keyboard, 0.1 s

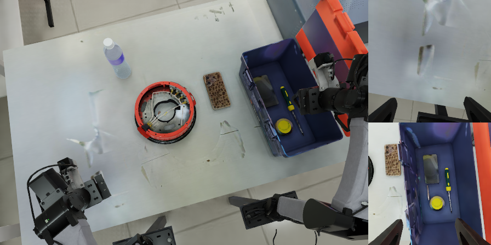R 350 679 253, -13 90 41, 98 5 21, 72. L -285 787 -8, -10 97 22, 89 -1 45, 89. Camera 949, 0 97 25, 100 0 0

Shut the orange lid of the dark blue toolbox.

R> d5 r14 s4 i2 e1 l1 z10
